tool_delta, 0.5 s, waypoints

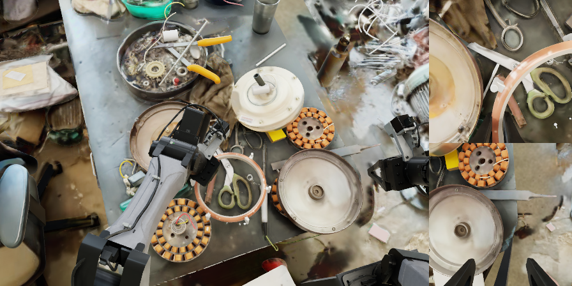R 382 774 265, -26 90 35, 95 17 27, 59. L -23 844 296, 24 94 24, 79 -5 -61, 13. Camera 924, 0 92 39, 100 0 0

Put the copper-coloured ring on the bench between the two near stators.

R500500500500499500501 L509513489499507503487
